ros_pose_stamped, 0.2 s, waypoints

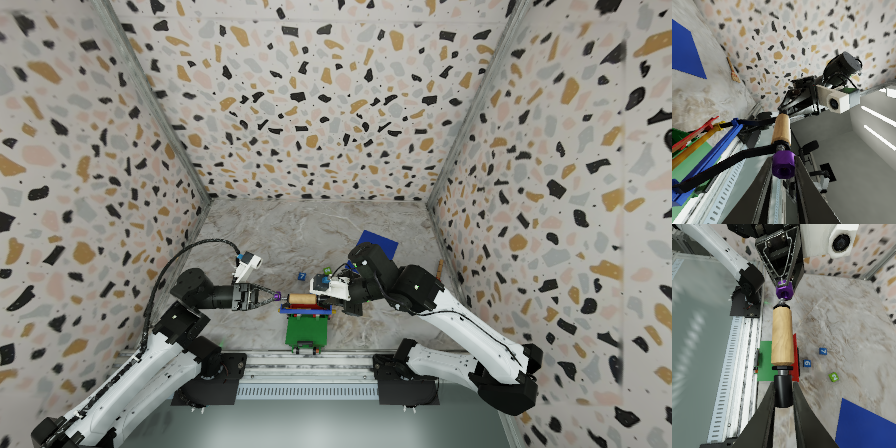R 109 -51 284, 8 73 -68, 99 0 12, 18. L 113 82 287, 3 -100 0, -40 -1 91, 23. Camera -133 -52 872, 64 -3 -76, 0 -100 4
right_pose: {position: {x: 0.1089, y: -0.0506, z: 0.2843}, orientation: {x: -0.632, y: -0.663, z: -0.318, w: 0.243}}
right_gripper: {position: 0.0176}
left_pose: {position: {x: 0.1127, y: 0.0825, z: 0.2875}, orientation: {x: 0.695, y: -0.135, z: 0.157, w: 0.689}}
left_gripper: {position: 0.0227}

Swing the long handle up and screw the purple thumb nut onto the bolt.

right_pose: {position: {x: 0.1122, y: -0.0467, z: 0.2860}, orientation: {x: -0.632, y: -0.663, z: -0.321, w: 0.242}}
right_gripper: {position: 0.0000}
left_pose: {position: {x: 0.1142, y: 0.0770, z: 0.2836}, orientation: {x: 0.700, y: 0.099, z: -0.077, w: 0.703}}
left_gripper: {position: 0.0000}
